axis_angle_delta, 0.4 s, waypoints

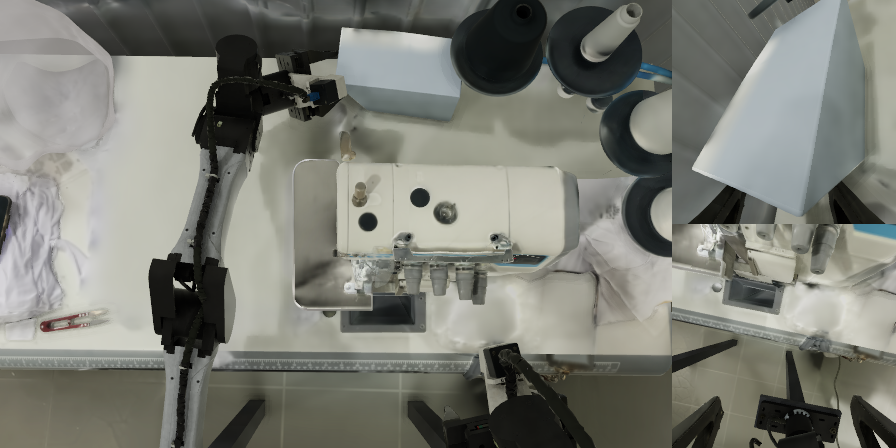R 173 -161 244, 35 8 -93, 21 -98 0, 93. L 655 14 66, 40 -88 -27, -82 -21 -54, 59. Camera 286 29 925, 15 -1 -99, 1 -100 2

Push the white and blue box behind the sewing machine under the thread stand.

right position: 0.0 0.0 0.0; rotation: 0.15 0.48 0.86 0.1; gripper: 9.3
left position: -0.9 -5.5 0.0; rotation: 0.55 0.83 0.06 2.5; gripper: 5.8
